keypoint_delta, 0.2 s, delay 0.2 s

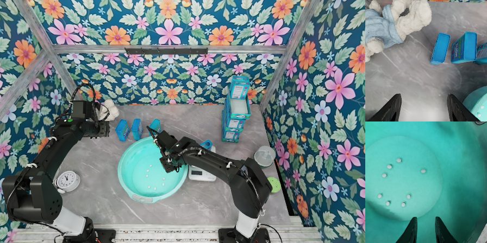R -49 783 389, -18 94 27, 84 0 54, 25. L -371 709 523, -1 82 57, 100 0 2, 61. Camera 905, 0 78 63, 100 0 0

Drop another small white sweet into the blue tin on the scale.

R466542492511508477516507486 L500500500495500500504500500
